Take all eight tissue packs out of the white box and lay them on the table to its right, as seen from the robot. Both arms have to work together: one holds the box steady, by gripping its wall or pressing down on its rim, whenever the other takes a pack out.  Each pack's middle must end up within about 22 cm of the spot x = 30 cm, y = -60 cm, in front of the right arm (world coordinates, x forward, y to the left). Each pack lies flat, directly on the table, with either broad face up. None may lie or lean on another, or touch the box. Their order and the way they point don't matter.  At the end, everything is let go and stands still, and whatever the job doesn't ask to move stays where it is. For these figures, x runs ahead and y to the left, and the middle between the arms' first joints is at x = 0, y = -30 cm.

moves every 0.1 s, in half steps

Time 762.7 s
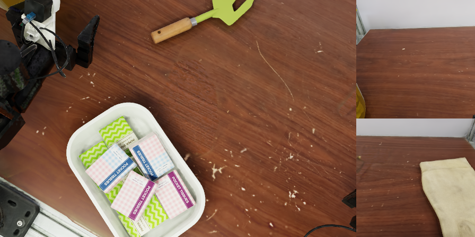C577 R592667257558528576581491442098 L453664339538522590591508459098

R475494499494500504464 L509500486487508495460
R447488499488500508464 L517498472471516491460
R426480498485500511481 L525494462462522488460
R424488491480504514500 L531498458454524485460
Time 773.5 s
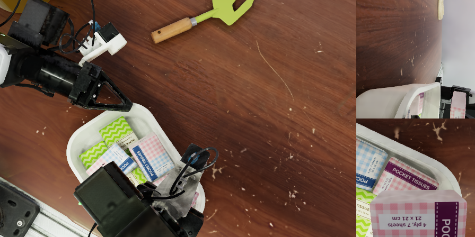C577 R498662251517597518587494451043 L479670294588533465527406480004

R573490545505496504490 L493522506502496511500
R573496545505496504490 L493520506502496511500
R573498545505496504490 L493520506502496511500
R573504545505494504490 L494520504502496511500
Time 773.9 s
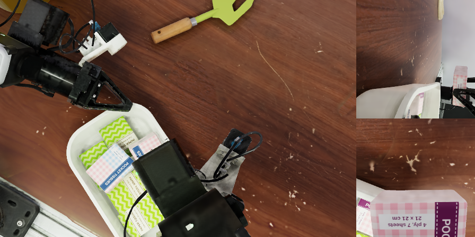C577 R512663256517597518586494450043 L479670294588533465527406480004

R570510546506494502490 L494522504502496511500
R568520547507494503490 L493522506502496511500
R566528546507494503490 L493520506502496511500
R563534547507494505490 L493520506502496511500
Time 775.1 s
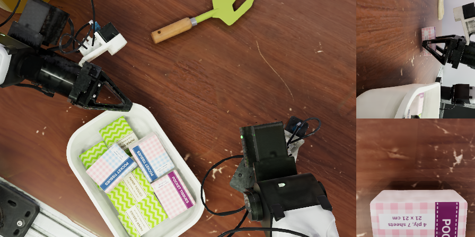C577 R537684264515597517588495452043 L479670294588533465527406480004

R498520529509500504490 L493520506502496511500
R500512523507500503522 L494520504502496511500
R502508518504500501522 L493520506502496511500
R501502513502502501515 L493522506502496511500
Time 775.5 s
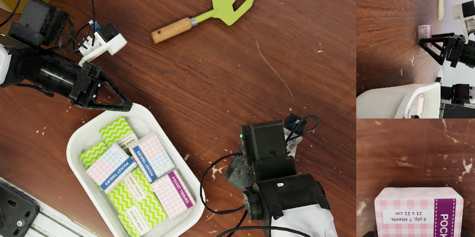C577 R536685266514597520588497453064 L479670294588533465527406480004

R501498513 L493522506502496511500
R498466510 L494522504502496511500
R497434507 L493520506502496511500
R479414511506506502500 L493522506502496511500
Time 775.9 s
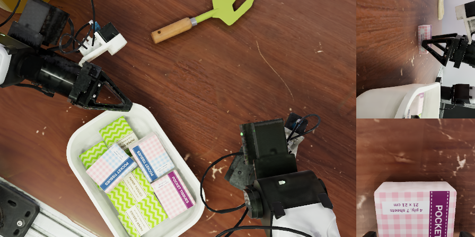C577 R536681265514597518588496453064 L479670294588533465527406480004

R459406512507508503500 L494522504502496511500
R439426509506510502500 L493520506502496511500
R432448504502514501500 L493520506502496511500
R433460502501518498500 L494522504502496511500
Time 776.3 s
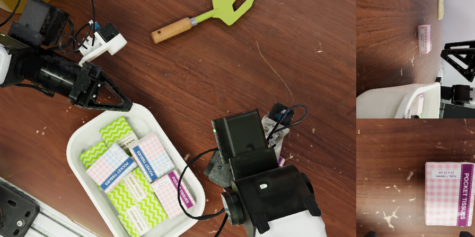C577 R527670267512597521588499453064 L479670294588533465527406480004

R436466506501522498500 L494520504502496511500
R434474510499524497500 L494522504502496511500
R434480510497524497500 L494522504502496511500
R433486509500524496500 L493522506502496511500
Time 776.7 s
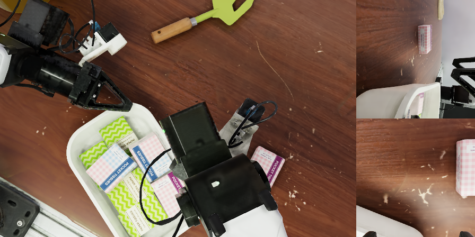C577 R512663268512597521585500448064 L479670294588533465527406480004

R431490506500524496500 L493520506502496511500
R431498506500524496500 L493520506502496511500
R431504508500524496500 L493522506502496511500
R431508508502524494500 L493522506502496511500
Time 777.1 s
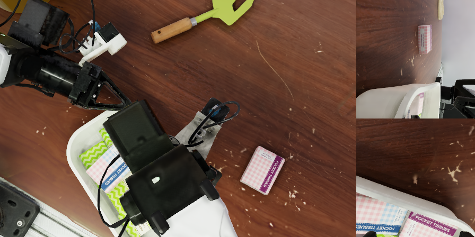C577 R498662268513597519582500443064 L479670294588533465527406480004

R429510507502524494500 L493522506502496511500
R428510509502522494500 L493520506502496511500
R427510511502522494500 L494520504502496511500
R458510510502520494500 L494522504502496511500
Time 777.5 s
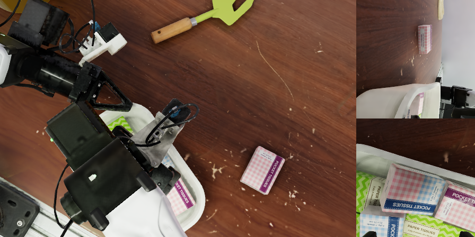C577 R484662268514597520578501438064 L479670294588533465527406480004

R464512506502518494500 L493522506502496511500
R470510506500518494500 L493520506502496511500
R460510510502516494500 L493520506502496511500
R471514508502512494500 L494522504502496511500
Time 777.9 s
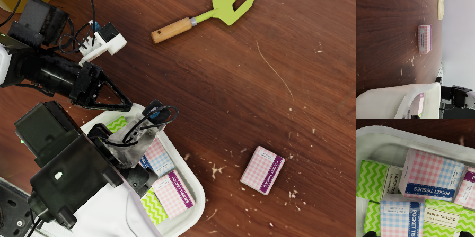C577 R477662268514597519575502434064 L479670294588533465527406480004

R482516504501512492500 L493520506502496511500
R487514506501512492500 L493522506502496511500
R482512513503510493500 L493520506502496511500
R483514511502508494500 L494520504502496511500
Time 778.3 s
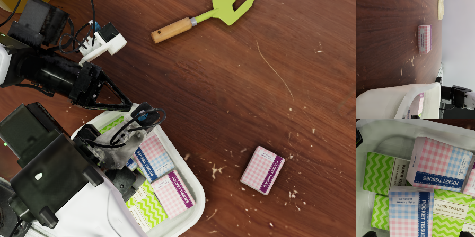C577 R473662268515597519573502432064 L479670294588533465527406480004

R486516508501508492500 L493520506502496511500
R488516508501508492500 L493520506502496511500
R486516508503508493500 L494520504502496511500
R488516508502508494500 L494522504502496511500
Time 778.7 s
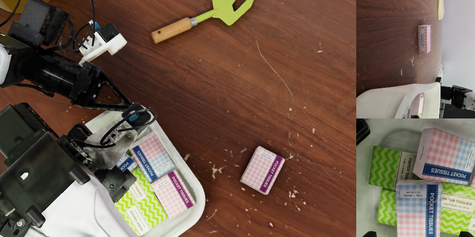C577 R470662268515597518572502431064 L479670294588533465527406480004

R495516509502506494500 L493522506502496511500
R498516510502506494500 L493522506502496511500
R503516510501506492500 L494522504502496511500
R503516510501506492500 L493520506502496511500
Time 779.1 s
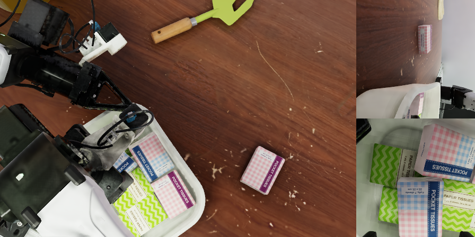C577 R469662268515597518571502430064 L479670294588533465527406480004

R503516510502504494500 L493520506502496511500
R503518510502504494500 L493520506502496511500
R504516508502504494500 L494522504502496511500
R502514507 L494522504502496511500
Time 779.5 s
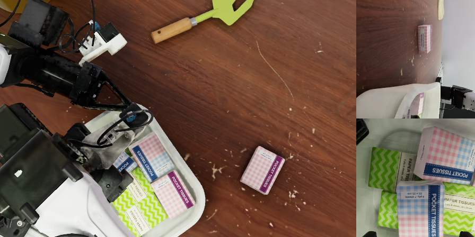C577 R470663269518597518570500429064 L479670294588533465527406480004

R500506504 L493522506502496511500
R499496504 L493520506502496511500
R497492503 L493520506502496511500
R497492501 L493520506502496511500
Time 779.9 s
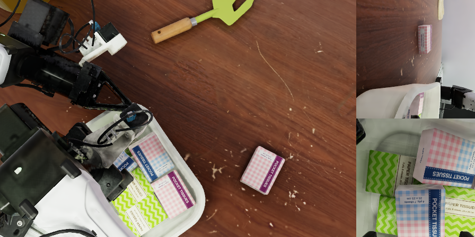C577 R470664269519596518570499428064 L479670294588533465527406480004

R497494501 L494520504502496511500
R498494499 L494522504502496511500
R498496499 L494522504502496511500
R498496499 L494522504502496511500
R500496500 L493522506502496511500
R500496500 L493520506502496511500
R500496500 L493520506502496511500
R499518497498498499500 L493520506502496511500
R498542493495496496500 L494522504502496511500
R501562492493496495500 L493520506502496511500
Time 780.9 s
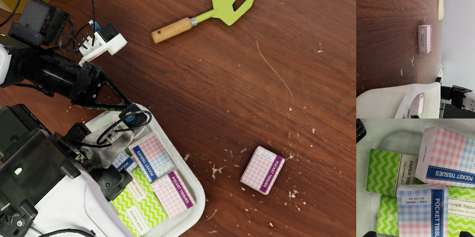C577 R470667269520596518570499429064 L479670294588533465527406480004

R502574490493496495500 L493520506502496511500
R500568496 L494522504502496511500
R497558497 L494520504502496511500
R494548500 L493522506502496511500
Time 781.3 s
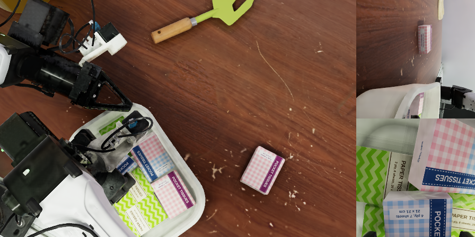C577 R470674268520596517570498429064 L479670294588533465527406480004

R497548497 L493522506502496511500
R500540496 L493520506502496511500
R500534494 L493520506502496511500
R502526494495496496500 L494520504502496511500
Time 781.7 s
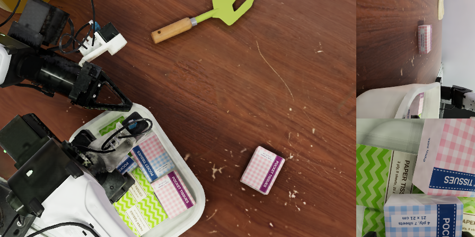C577 R469676269519596518570500429064 L479670294588533465527406480004

R503526493495498496500 L494522504502496511500
R504526491495498496500 L493522506502496511500
R505526491493498495500 L493520506502496511500
R505524491493498495466 L493520506502496511500
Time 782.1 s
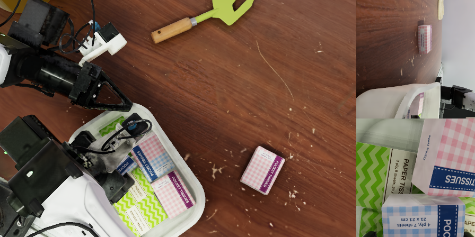C577 R469678269520596518570499429055 L479670294588533465527406480004

R504518495495498496466 L493522506502496511500
R504514495496498499483 L494520504502496511500
R504512495496498499488 L494520504502496511500
R504482495496500499488 L493522506502496511500
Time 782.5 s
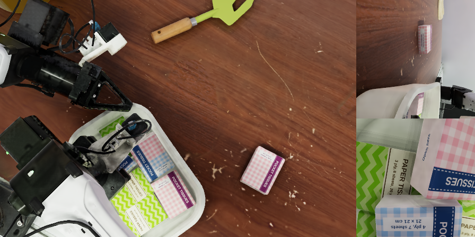C577 R469679268520596518571498430043 L479670294588533465527406480004

R504450495496500499488 L493522506502496511500
R512426485 L493520506502496511500
R521408478 L493520506502496511500
R535408464 L493520506502496511500
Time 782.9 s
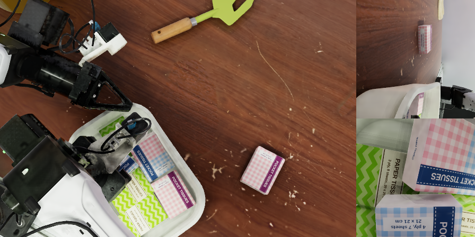C577 R471675267523596514571493430043 L479670294588533465527406480004

R540394457 L494520504502496511500
R529404468506500507490 L494520504502496511500
R516424480507500509490 L494520504502496511500
R505452491506500507490 L493520506502496511500
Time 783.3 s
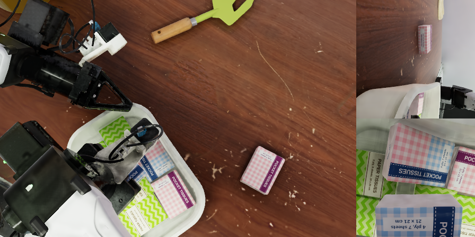C577 R475666263523596515571494430043 L479670294588533465527406480004

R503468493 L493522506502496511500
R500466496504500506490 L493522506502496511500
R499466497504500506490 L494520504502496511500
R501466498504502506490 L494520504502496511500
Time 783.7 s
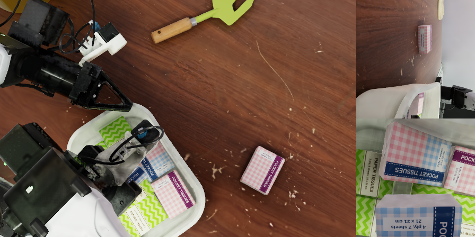C577 R476665262523596515571494430042 L479670294588533465527406480004

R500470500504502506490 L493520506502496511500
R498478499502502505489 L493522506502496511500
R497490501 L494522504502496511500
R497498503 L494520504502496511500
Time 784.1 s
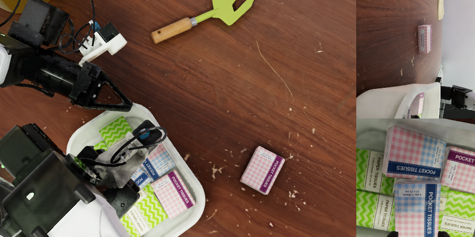C577 R476662262521596516571496430030 L479670294588533465527406480004

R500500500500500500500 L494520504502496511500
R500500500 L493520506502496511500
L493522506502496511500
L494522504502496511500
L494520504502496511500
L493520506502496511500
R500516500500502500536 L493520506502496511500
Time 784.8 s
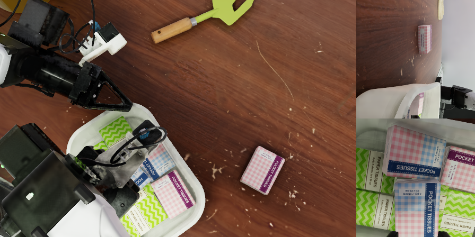C577 R476661262521596516571496430030 L479670294588533465527406480004

R500532500502502501536 L494520504502496511500
R503550503502504501518 L494520504502496511500
R504562508 L494522504502496511500
R498564512503504503500 L493520506502496511500
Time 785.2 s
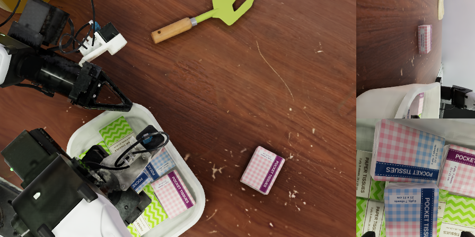C577 R477668261523596515571494430065 L479670294588533465527406480004

R495566513505504504500 L493520506502496511500
R498560512503504503500 L493520506502496511500
R498554510 L494520504502496511500
R498548510 L494522504502496511500
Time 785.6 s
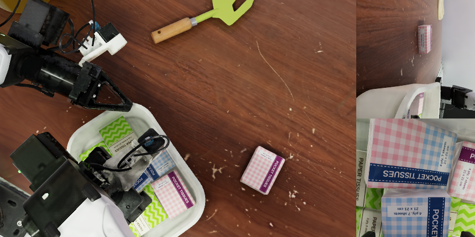C577 R476674261521596516571497430065 L479670294588533465527406480004

R500550506 L493520506502496511500
R502544505 L493520506502496511500
R505538504 L493520506502496511500
R506534502 L493520506502496511500
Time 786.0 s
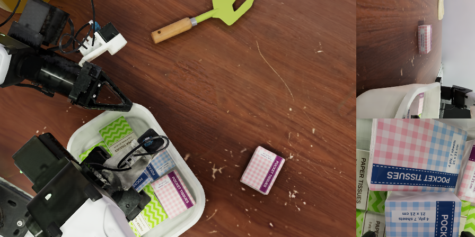C577 R476675262520596518571499429065 L479670294588533465527406480004

R508534501 L493520506502496511500
R508532501 L494520504502496511500
R509532499 L494520504502496511500
R507530498497502497464 L493520506502496511500
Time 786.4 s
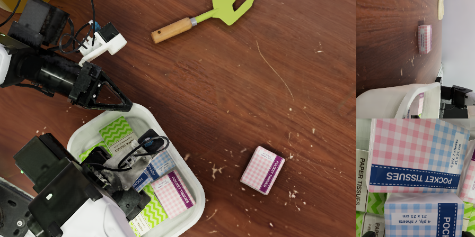C577 R475676262519596518571499429065 L479670294588533465527406480004

R505528498497502497464 L493520506502496511500
R503518499499502497482 L493520506502496511500
R503516499499500497488 L494520504502496511500
R503486499499500497488 L494522504502496511500
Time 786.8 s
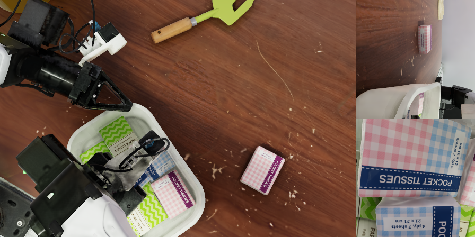C577 R476678262520596517570498429043 L479670294588533465527406480004

R503454497497500497488 L493522506502496511500
R511430489 L493520506502496511500
R521410478 L494520504502496511500
R534406461 L494522504502496511500
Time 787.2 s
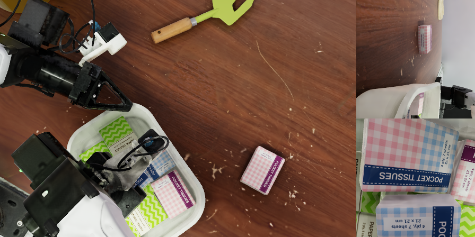C577 R477675261523596515570494429043 L479670294588533465527406480004

R540394451 L494520504502496511500
R531406463504500506490 L493520506502496511500
R522432476505500504490 L493522506502496511500
R509460486 L493520506502496511500
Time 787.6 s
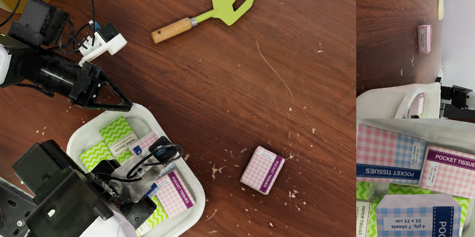C577 R481665257522596516570496428043 L479670294588533465527406480004

R509474488 L494520504502496511500
R506472489 L493520506502496511500
R505470491 L493522506502496511500
R502470494 L494522504502496511500
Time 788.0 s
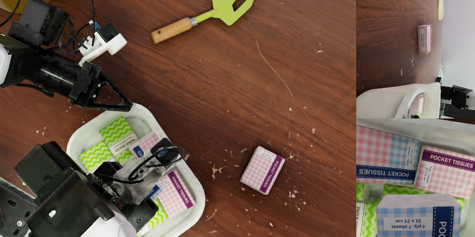C577 R482665256523596515569495428043 L479670294588533465527406480004

R501474496 L494522504502496511500
R499482497 L494520504502496511500
R498492499 L493520506502496511500
L493520506502496511500
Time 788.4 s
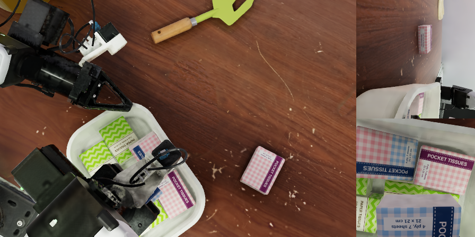C577 R482662255521596516570497428043 L479670294588533465527406480004

L494522504502496511500
L493520506502496511500
L493520506502496511500
L494522504502496511500
L494520504502496511500
L493520506502496511500
L493520506502496511500
L494520504502496511500
L494520504502496511500
R525500497500496500490 L493522506502496511500
R552500487500492500490 L493520506502496511500
R578498480500490500490 L494520504502496511500
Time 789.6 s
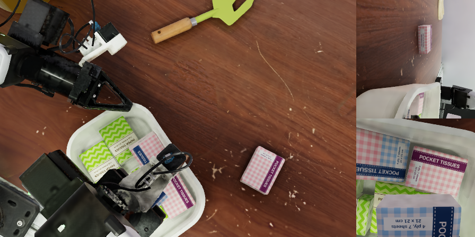C577 R486663253522596515571495430043 L479670294588533465527406480004

R587490484503488503490 L494522504502496511500
R585490489505486504490 L493520506502496511500
R581496488503484503490 L494522504502496511500
R580500487501482503490 L494520504502496511500
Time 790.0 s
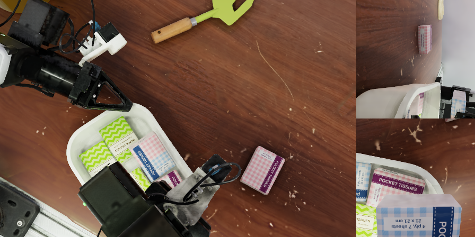C577 R501661249521596517574496433043 L479670294588533465527406480004

R580502487501482503490 L493520506502496511500
R580506485501482503490 L493522506502496511500
R579510483501480503490 L493520506502496511500
R575520483500480504490 L494520504502496511500
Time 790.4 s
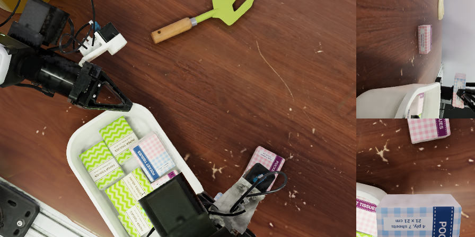C577 R516661245520596518578495438043 L479670294588533465527406480004

R572528484500480504490 L494522504502496511500
R568536485500480504490 L493520506502496511500
R563542487500478504490 L493520506502496511500
R560546488500478504490 L493520506502496511500
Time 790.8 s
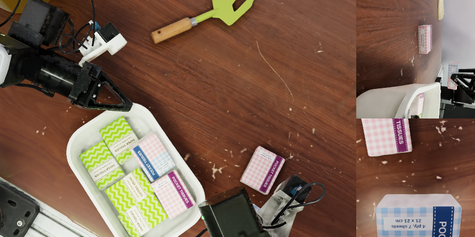C577 R530666241520596518581494442043 L479670294588533465527406480004

R559546492502478507490 L494520504502496511500
R553552494504480508490 L494520504502496511500
R548558497504480508490 L493520506502496511500
R526570504504480506490 L493520506502496511500
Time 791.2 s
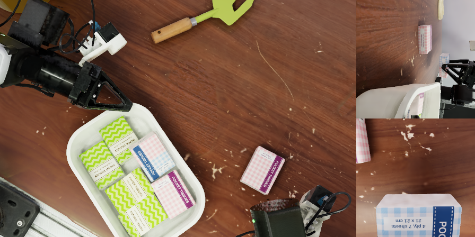C577 R540673237518597517584494445043 L479670294588533465527406480004

R511576511506482507490 L494520504502496511500
R498566516508486507490 L494520504502496511500
R492556521508490507490 L493522506502496511500
R492536522508494507490 L493520506502496511500
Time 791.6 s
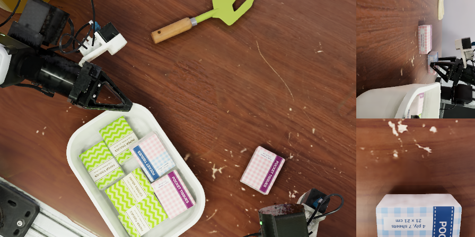C577 R543684236517597518587494451043 L479670294588533465527406480004

R491522518508496507490 L493520506502496511500
R492512514506498507522 L493520506502496511500
R493510506502498505522 L494520504502496511500
R495504502500498504515 L493520506502496511500
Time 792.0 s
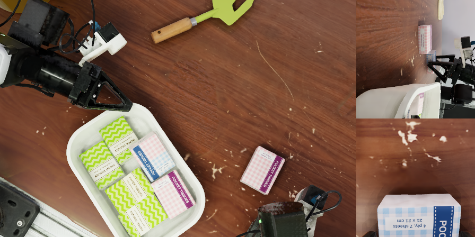C577 R542684238516596521587496451064 L479670294588533465527406480004

R496498500 L494520504502496511500
R493466497 L494522504502496511500
R491434495 L493520506502496511500
R480408503502504505500 L493520506502496511500
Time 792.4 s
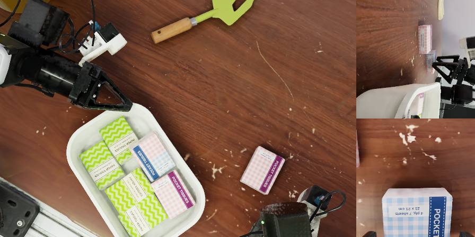C577 R542678239516596522587497451064 L479670294588533465527406480004

R469402503500508504500 L494520504502496511500
R454432504494514504500 L494520504502496511500
R447456506490522503500 L493522506502496511500
R442480512489530500500 L493520506502496511500
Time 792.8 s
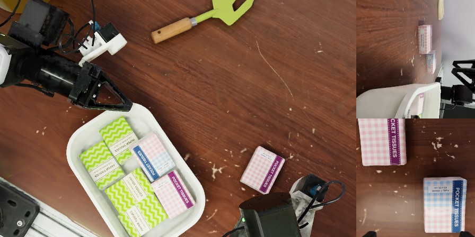C577 R533665242514596523586499449064 L479670294588533465527406480004

R438490517492534499500 L494520504502496511500
R436496523496536499509 L494520504502496511500
R435500525498538499509 L493520506502496511500
R434504527498540499505 L493520506502496511500
